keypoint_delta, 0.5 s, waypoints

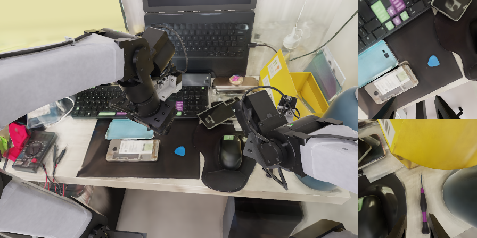R 200 481 306, 35 77 54, 88 -6 -48, 31. L -74 441 351, 10 98 18, 84 1 -54, 53. Camera 561, -4 77 64, 100 5 0

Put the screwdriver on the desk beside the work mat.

R510547498516492503506493503 L554582507475504461494507471
